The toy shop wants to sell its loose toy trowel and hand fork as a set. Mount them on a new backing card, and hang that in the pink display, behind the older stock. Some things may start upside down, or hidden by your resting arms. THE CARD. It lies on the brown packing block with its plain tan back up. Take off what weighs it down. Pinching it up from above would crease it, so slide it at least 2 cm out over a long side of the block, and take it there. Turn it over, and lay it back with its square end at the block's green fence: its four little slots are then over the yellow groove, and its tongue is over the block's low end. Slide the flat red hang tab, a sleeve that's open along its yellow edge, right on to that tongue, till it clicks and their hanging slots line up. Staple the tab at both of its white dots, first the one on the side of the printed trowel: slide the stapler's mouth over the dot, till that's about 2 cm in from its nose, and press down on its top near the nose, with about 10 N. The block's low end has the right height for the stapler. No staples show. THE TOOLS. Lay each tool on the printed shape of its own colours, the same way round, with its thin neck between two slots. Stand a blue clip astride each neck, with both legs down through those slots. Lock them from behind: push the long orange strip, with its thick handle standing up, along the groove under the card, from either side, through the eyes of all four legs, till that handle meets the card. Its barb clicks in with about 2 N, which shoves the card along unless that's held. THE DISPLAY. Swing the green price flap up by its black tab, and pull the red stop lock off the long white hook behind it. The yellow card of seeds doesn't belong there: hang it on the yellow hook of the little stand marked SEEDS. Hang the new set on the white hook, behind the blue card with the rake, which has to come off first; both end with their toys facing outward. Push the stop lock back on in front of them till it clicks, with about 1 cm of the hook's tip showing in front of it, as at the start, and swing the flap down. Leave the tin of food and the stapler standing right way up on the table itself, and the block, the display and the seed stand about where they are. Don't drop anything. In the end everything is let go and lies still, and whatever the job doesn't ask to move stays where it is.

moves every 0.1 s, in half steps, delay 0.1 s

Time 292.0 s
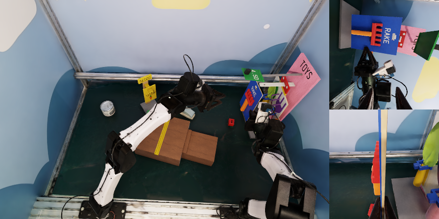C556 R600694380498524597600505501004 L559662374593530520526406522033

R493452510518494495497
R495454510518496495497
R497458510516496497497
R498472506510498497497
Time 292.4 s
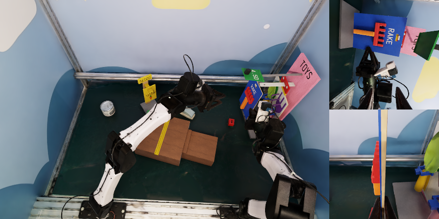C556 R600690380496519598600503503004 L559662374593530520526406522033

R498486502
hold
hold
hold
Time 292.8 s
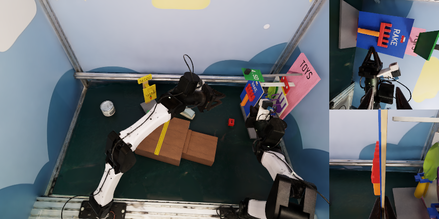C556 R599687381496515599600502504004 L559662374593530520526406522033

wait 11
R504508498
R508514498500500502497
R510516495
R508518496
R510514497
R510508501502498502497
R510508503
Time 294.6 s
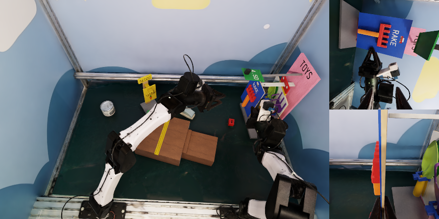C556 R601688381496516599600503504004 L559662374593530520526406522033

R508508504
R502506504
R502504504
R500504504
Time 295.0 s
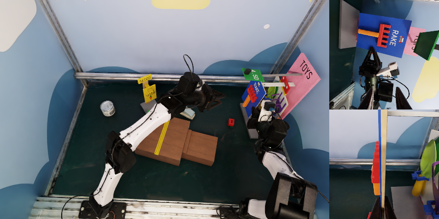C556 R602688381496516599600503504004 L559662374593530520526406522033

R502504504
R502504502
hold
hold
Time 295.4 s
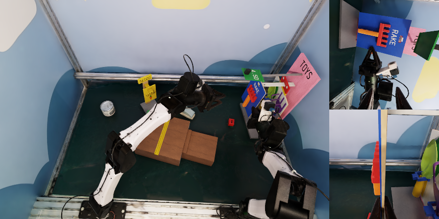C556 R602689381495515599600503505004 L559662374593530520526406522033

hold
R500504500
R500506500
R500506500
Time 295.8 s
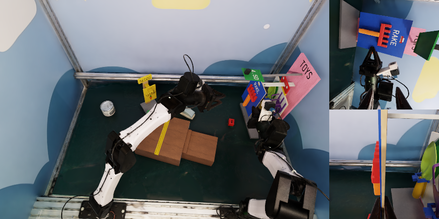C556 R602688381495514599600502505004 L559662374593530520526406522033

R500504498
hold
hold
hold
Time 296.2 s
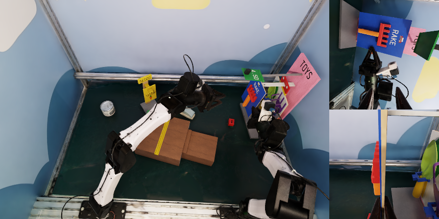C556 R602689381495514599600503505004 L559662374593530520526406522033

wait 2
R508492504502500500497
R516482505504500498497
R520486505
R518490505
R514490507
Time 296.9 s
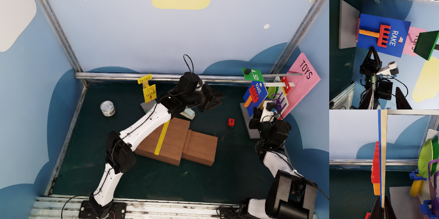C556 R604689380496515599600503504004 L559662374593530520526406522033

R514490507502498498497
R518494505
R522496505
R520494505
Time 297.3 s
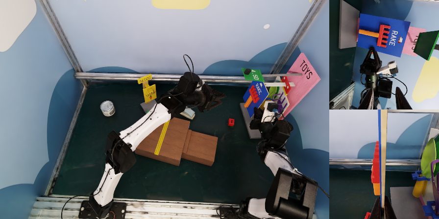C556 R605689381493514599600504507004 L559662374593530520526406522033

R518494505
R516494503500506498497
R518494503500506498497
R518494503500506498497
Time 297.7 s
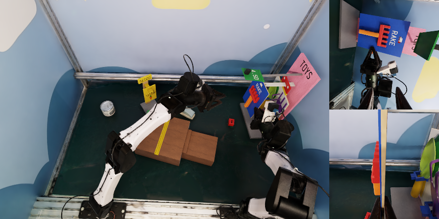C556 R605689381492514599600504508004 L559662374593530520526406522033

R518494503500506498497
R516494503500506498497
R514494503500506498497
R512496503
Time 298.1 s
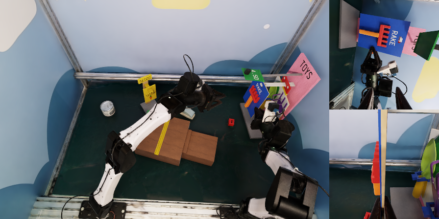C556 R606689381492514599600503508004 L559662374593530520526406522033

R508496504
hold
R492498502
R490498503
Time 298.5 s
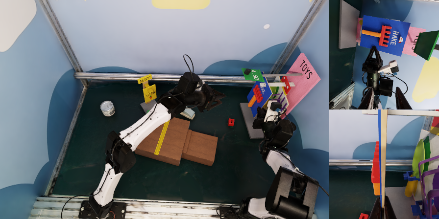C556 R609689381497514599600503503004 L559662374593530520526406522033

R488498503
R488500503
R490500501
R494500500
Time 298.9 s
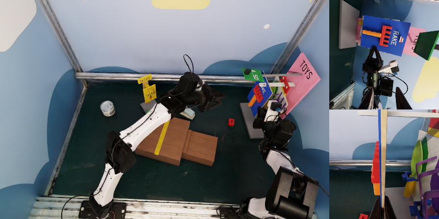C556 R609689381497514599600502503004 L559662374593530520526406522033

R492500500
R494500500
R494500500
R496500500
hold
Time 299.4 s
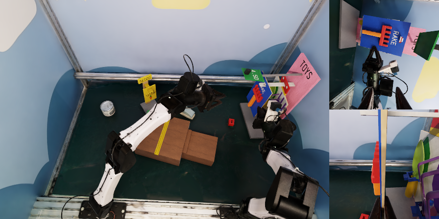C556 R608689381496514599600503504004 L559662374593530520526406522033

hold
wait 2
R516502501 L463506490503502510500
R532504500 L429510480507502522500
R544504500500502500497 L379538454512510543500
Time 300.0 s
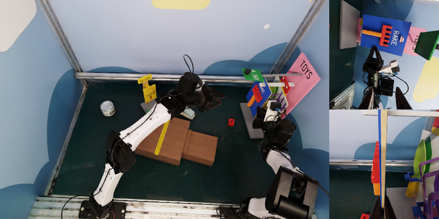C556 R608689381495514599600503505004 L558664374593532519528406522033

R550502497 L339544442517514557500
R534500498 L313544440521514565500
R518500499 L305550440522514569500
R508498498500500498521 L307560442520514569500
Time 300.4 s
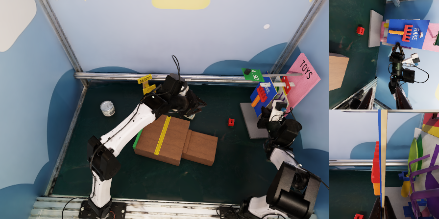C556 R614690382495515599600504504004 L535668367583553519551415513033

R508498498500502498521 L307570442516514571500
R510500497500502498516 L307570444514514571500
R510502495 L309566442514514571500
R506508466496502500500 L309560442514514571500
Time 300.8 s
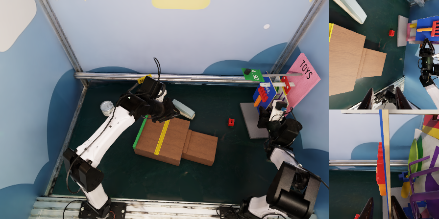C556 R614689382495514599600504505023 L507673361564573523575434502033

R501514436494502500500 L309556440514516571500
R475532407486506501500 L309554442514516571500
R448546395482508501500 L309554442512516571500
R439576411472528499532 L313554442510516570500
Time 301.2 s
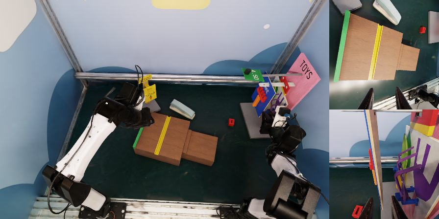C556 R614690372498516599600504501023 L479678354541586529591459492033

R442604431464548500532 L317550442510516568500
R427620490458542502517 L335548443505510558500
R424620534458532506500 L353544444501502548500
R452616581460528504500 L392532462500502534500
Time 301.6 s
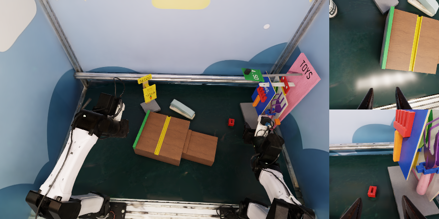C556 R597701366505530595600503494055 L453682347518592536598486487033

R476600609466526500500 L421522476501502526500
R504574612478528497500 L455518486497504518500
R513562599488526497500 L475518489495504512500
R513558555494518496500 L485518491494502508500
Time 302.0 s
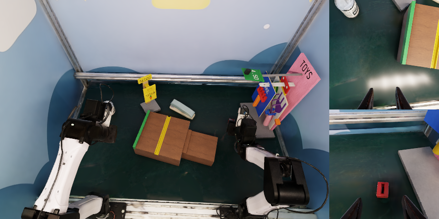C556 R590721383511550586599501487055 L442683344508591540599497486033

R511556523498512498500 L487518491492500506500
R508532504502508498500 L489518491492498504500
R504508502506506498500 L489518491492498504500
R504498498506506500500 L489516491494498504500
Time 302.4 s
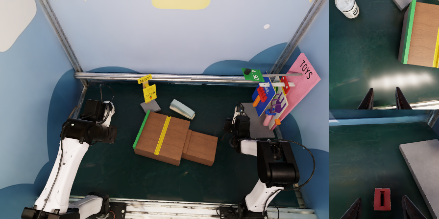C556 R591729389514553583599500483055 L442684344507592539599499485033

R504500496504506500500 L494512492
R504504494 L496506494
R504506492 L498500496
R502508492
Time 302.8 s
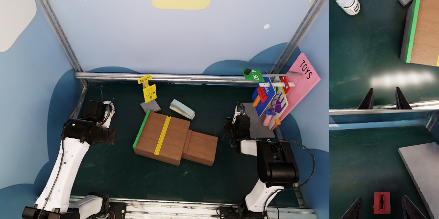C556 R591728389515551585598500482055 L441685344505593538599500486033

R500508492
R498506494
R498504498
hold
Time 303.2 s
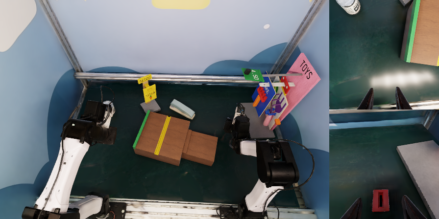C556 R591729388517551584598500480055 L440685343505593537599500486033

hold
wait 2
R497510510
R493518520
R495530516
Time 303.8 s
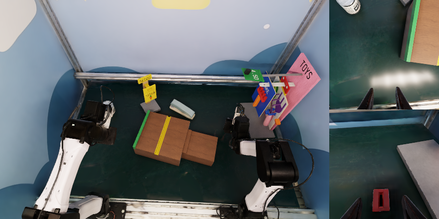C556 R591730388517552584598500480055 L440685343505593537599500486033

R499530512500502500500
R504524508
R504524504504502500500
R504514504
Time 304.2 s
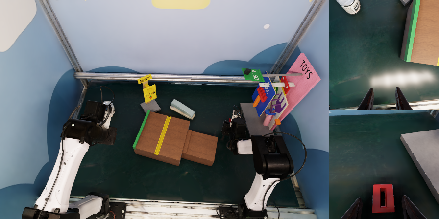C556 R591738389517555582598499480055 L440685343505593537599500486033

R504504502
R502494504
R504496502
R504498500
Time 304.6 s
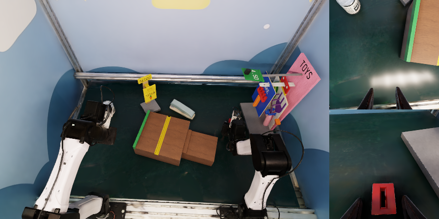C556 R591739389517554583598500480055 L440685343505593537599500486033

hold
hold
hold
hold
R502498500500500500461
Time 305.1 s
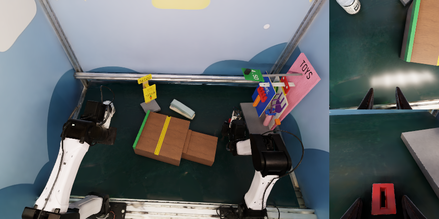C556 R591739389517553583598500480055 L440685343505593537599500486033

R500498500500500500461
R500500500500500500479
R500498500500500500490
R500500500500500500490
